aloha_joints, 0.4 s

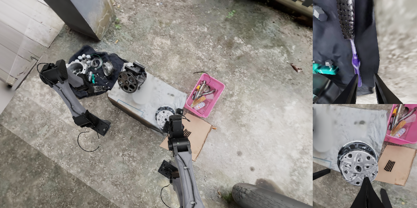R joints 36 80 53 -39 2 23, 256 -119 347, 34 23 -91, 26 -96 -15, 0. L joints 52 144 49 13 -3 98, 171 553 31, 3 13 -99, -72 -69 -11, 35. Camera 188 -55 1119, 15 9 -98, 52 -86 0
[0.908, 2.511, 0.849, 0.222, -0.056, 1.705, 0.38, 0.636, 1.393, 0.928, -0.673, 0.029, 0.399, 0.00]

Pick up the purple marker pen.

[0.914, 2.619, 0.926, 0.315, -0.053, 1.717, 0.28, 0.622, 1.542, 0.945, -0.528, 0.018, 0.385, 0.00]
